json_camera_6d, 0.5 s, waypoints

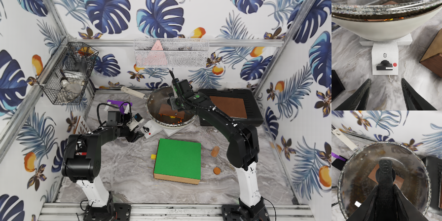R 52 -52 936, -25 -9 96, 94 -26 22, 32. L -147 113 975, 62 7 78, 57 65 -50, 60. Camera 902, 1 -62 -78
{"right": {"position": [0.052, -0.052, 0.936], "rotation": [-0.232, -0.961, -0.153, 0.940, -0.262, 0.219], "gripper": 0.032}, "left": {"position": [-0.147, 0.113, 0.975], "rotation": [0.543, -0.758, -0.362, 0.569, 0.649, -0.505], "gripper": 0.060}}

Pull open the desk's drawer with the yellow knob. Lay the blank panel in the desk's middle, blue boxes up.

{"right": {"position": [0.053, -0.049, 0.938], "rotation": [-0.247, -0.959, -0.138, 0.939, -0.272, 0.210], "gripper": 0.000}, "left": {"position": [-0.149, 0.111, 0.968], "rotation": [0.523, -0.770, -0.364, 0.584, 0.635, -0.505], "gripper": 0.060}}
